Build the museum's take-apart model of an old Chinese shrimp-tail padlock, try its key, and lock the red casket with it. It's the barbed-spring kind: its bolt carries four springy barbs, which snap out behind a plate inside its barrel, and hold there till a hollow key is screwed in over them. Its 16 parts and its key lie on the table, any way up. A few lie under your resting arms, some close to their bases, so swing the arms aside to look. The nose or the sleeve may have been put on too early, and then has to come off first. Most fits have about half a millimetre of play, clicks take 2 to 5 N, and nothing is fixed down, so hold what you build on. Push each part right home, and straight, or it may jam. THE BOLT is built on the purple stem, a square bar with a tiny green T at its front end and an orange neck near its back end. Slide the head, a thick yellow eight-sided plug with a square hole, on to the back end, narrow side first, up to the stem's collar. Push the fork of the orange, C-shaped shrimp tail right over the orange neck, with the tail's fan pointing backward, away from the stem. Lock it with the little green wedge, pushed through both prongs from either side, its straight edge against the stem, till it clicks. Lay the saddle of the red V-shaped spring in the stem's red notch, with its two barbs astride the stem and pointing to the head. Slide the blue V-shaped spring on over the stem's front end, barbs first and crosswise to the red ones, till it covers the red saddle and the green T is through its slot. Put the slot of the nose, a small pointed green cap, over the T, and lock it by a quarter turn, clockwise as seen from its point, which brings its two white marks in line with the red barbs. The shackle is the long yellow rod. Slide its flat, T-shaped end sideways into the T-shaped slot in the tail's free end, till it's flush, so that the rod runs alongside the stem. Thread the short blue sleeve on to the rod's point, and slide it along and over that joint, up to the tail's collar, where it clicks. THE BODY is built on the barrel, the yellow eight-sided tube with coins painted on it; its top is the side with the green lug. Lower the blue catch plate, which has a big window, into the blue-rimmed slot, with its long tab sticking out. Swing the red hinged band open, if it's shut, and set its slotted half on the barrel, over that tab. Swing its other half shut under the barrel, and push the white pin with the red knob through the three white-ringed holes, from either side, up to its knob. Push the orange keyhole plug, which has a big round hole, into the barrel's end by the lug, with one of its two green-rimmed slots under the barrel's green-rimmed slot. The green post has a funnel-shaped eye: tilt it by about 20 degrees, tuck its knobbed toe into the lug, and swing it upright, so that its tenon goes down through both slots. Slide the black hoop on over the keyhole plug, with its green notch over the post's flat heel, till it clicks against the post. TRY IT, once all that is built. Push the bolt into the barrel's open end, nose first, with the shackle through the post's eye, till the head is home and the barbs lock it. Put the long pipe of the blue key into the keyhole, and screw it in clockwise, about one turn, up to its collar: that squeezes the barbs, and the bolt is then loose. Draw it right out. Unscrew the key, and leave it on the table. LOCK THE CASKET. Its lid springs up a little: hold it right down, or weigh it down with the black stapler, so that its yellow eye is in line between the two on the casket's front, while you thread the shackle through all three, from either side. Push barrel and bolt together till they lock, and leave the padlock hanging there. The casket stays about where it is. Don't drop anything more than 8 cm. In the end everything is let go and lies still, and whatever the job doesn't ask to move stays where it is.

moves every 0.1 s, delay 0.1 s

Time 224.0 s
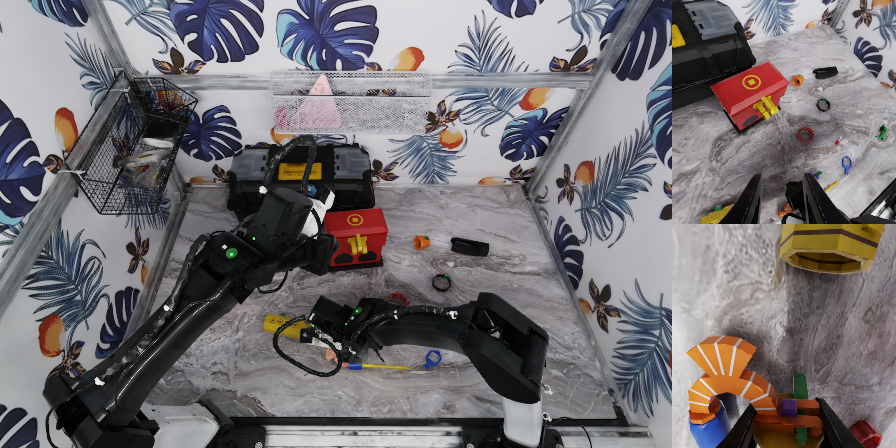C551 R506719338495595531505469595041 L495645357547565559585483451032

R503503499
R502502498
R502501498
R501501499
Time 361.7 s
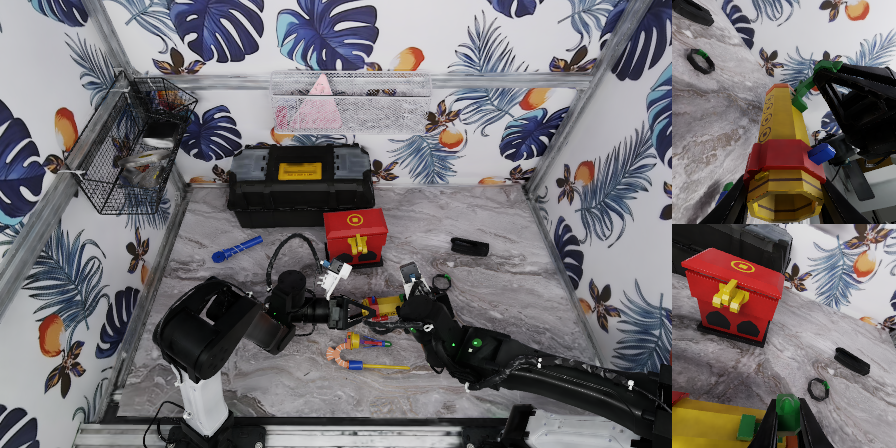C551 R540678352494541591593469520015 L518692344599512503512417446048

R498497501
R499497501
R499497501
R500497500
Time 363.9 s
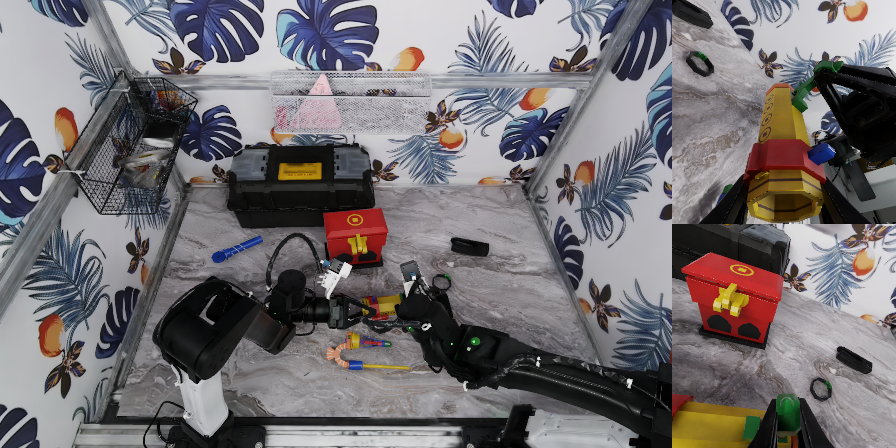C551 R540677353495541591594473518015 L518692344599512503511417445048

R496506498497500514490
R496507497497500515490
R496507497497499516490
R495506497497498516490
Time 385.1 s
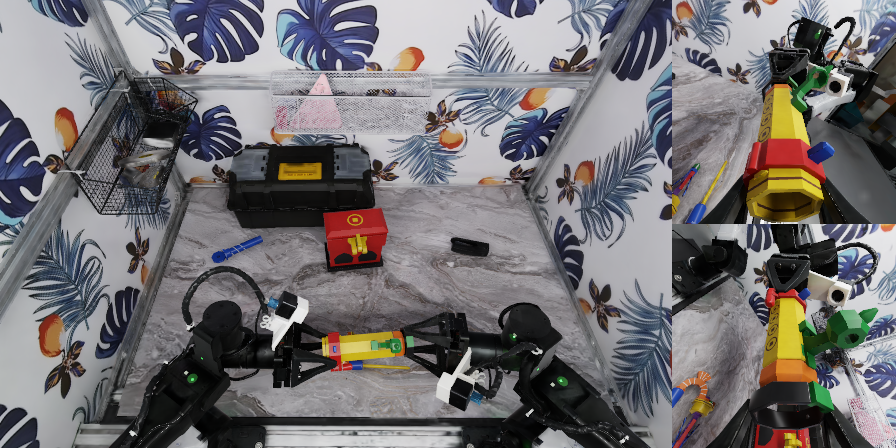C551 R528659314402510516498409542048 L497660310599512502507456410048

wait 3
R499500499
R498500499499500499490
R497500499
R497500500
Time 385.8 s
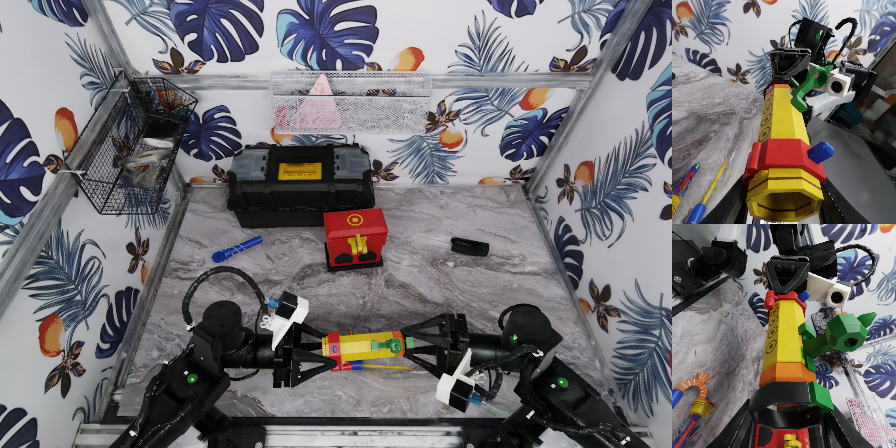C551 R528659314402510516498409542048 L497660310599512502507456410048

R496500501
R496500501
R496499502
R496499502
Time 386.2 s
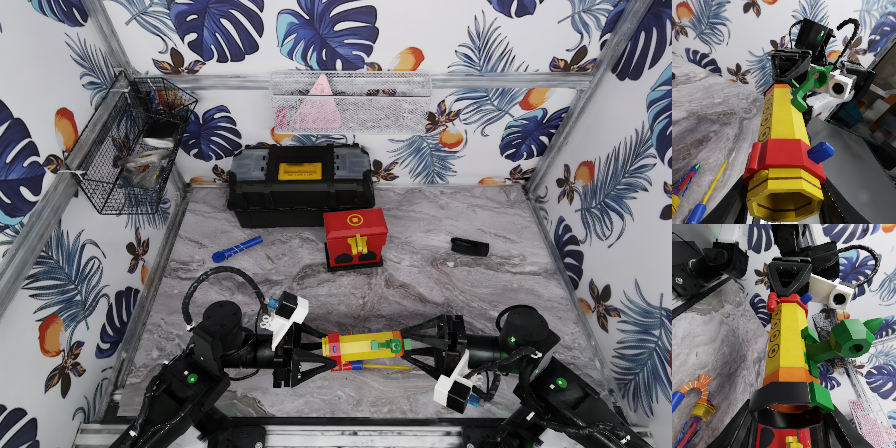C551 R527659313402510516497410542048 L497660310599512502507456410048

R496498502
R497499501
R498499501
hold
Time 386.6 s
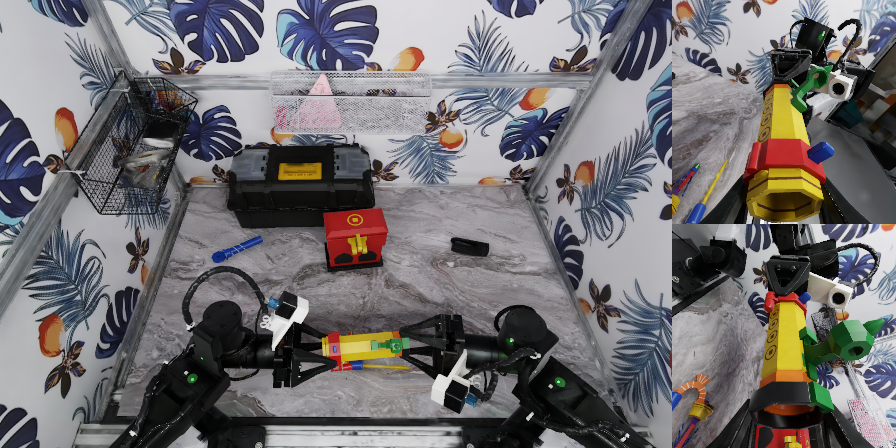C551 R526659313402510517498409542048 L497660310599512502507456410048

hold
hold
R498499500
R497499500
R497499499
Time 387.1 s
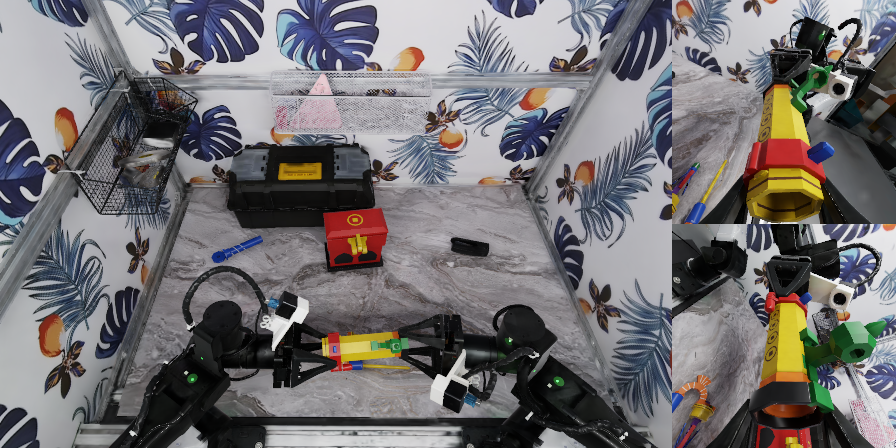C551 R525659313402511516497410543048 L496661310599512502507456411048

R497499499500501499490
R496499500
R494499499
R494499500
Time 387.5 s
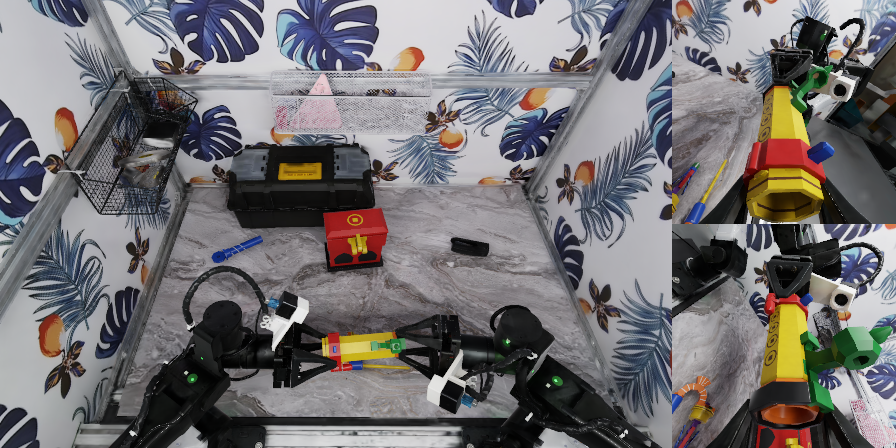C551 R524659313402511517497410543048 L496661310599512502507456411048

R494499500
R495499500
R495498500
R496498500
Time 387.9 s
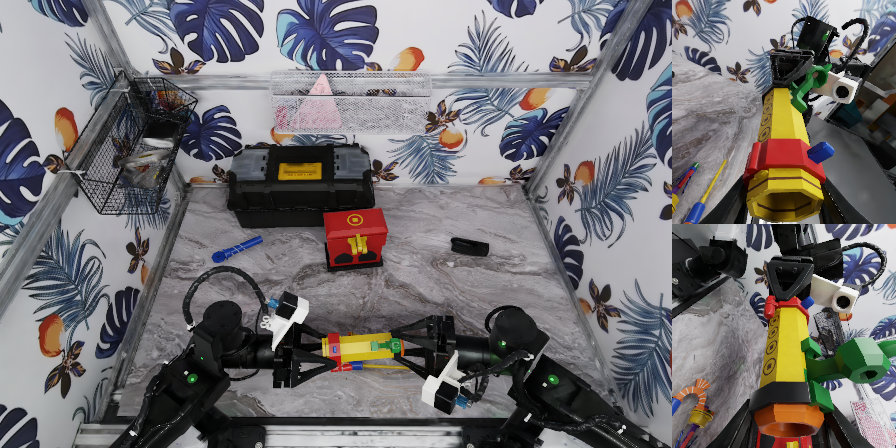C551 R522659313402512517497410543048 L496661310599512502507455411048

R496499499
R496499499
R495499499
R496500499
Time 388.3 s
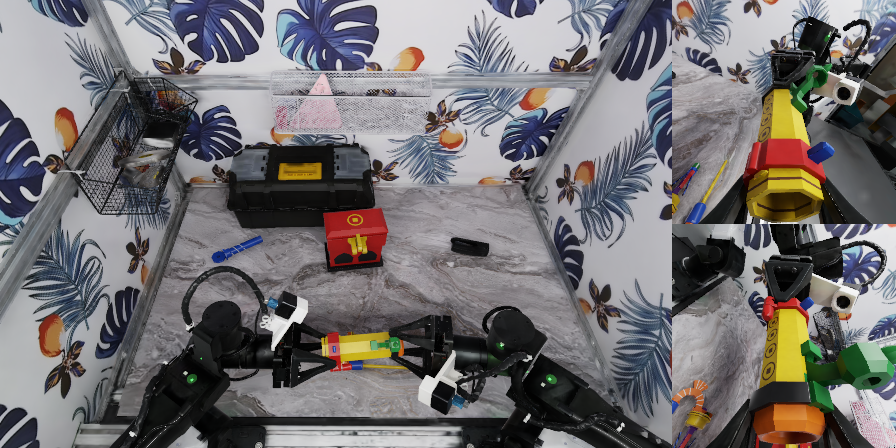C551 R521659313402511518498410543048 L496660310599512503508456411048

R497501499
R497502498
R497502498
R497502498
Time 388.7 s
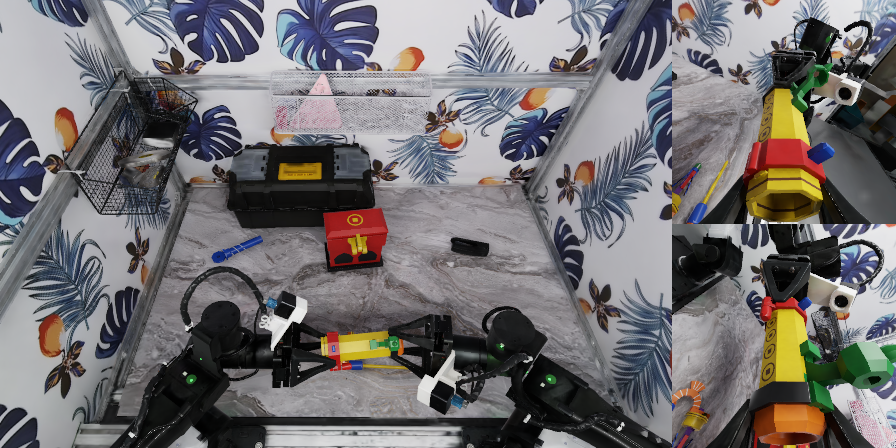C551 R521658313402511519498409542048 L496660310599512503508456410048

R497502498
R497502498
R497502497
R499501499500499500514 L500499500
R500500500500500500513 L499500500
R500501500500500500511
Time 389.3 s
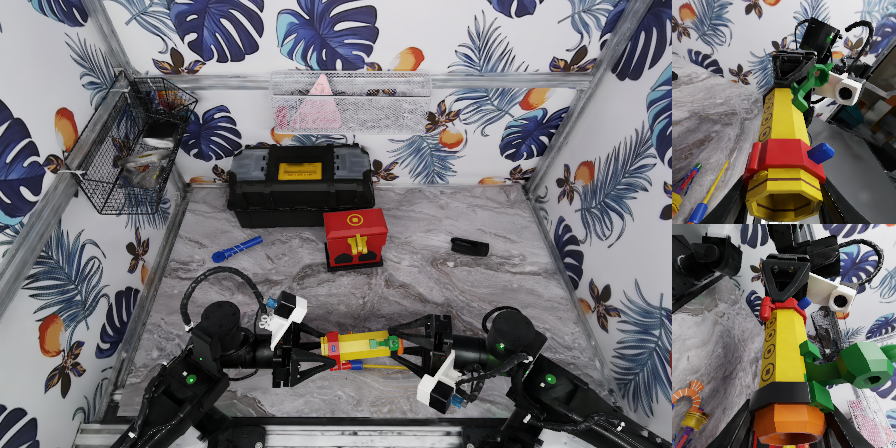C551 R521658314402511519498409542055 L496660310599512503508456410048

hold
hold
hold
hold
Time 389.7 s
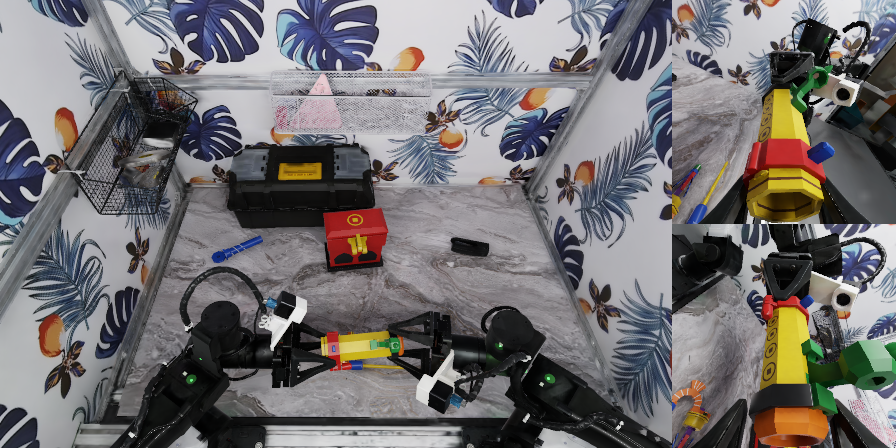C551 R521659314403511519498410543060 L496660310599511503507457410048

hold
hold
hold
hold
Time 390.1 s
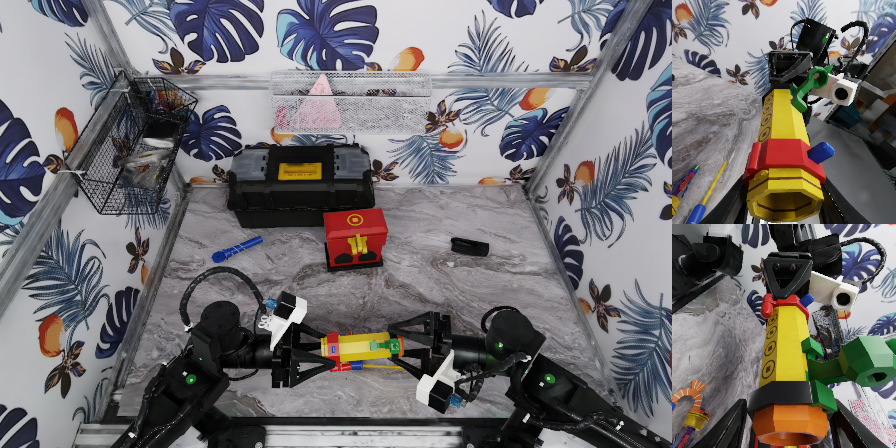C551 R521659314402511519498410543060 L496660309599511502507457410048

hold
hold
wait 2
R519506501496503497500 L486516504491493507490
R538511502492506495500 L472532508483487514490
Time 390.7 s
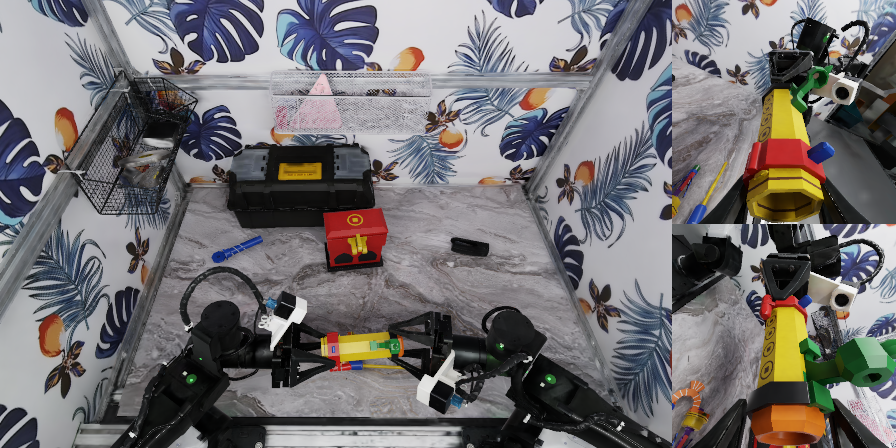C551 R521658313402511519498410543060 L496660310599512502507456410048

R536515520487519492500 L459532514475478514490
R523516532484528490500 L453523513472474511490
R503524534480530487500 L463503520469475502490
R500524538482535486500 L476490528466476494490
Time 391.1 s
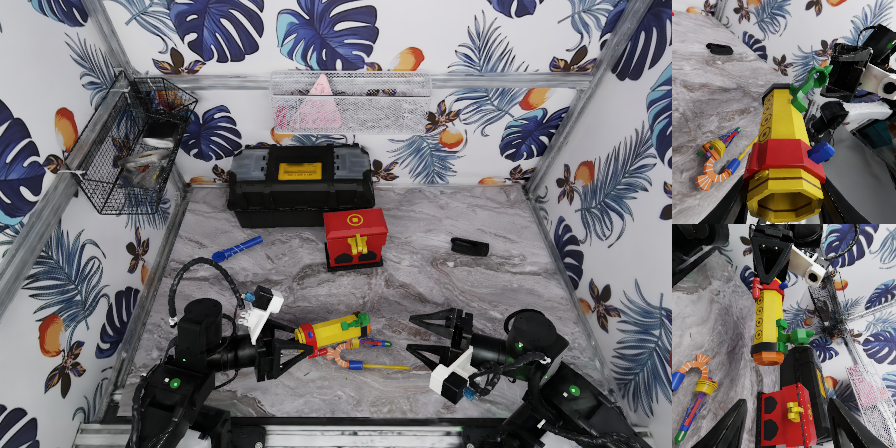C551 R530660319408517535503413550060 L482668319593526527538442428048

R503521538488538486500 L502486535461485488490
R508517539493541486500 L520485540458491484490
R514510538500543488500 L538485544459494482490
R518504536506543490500 L548484545461494482490
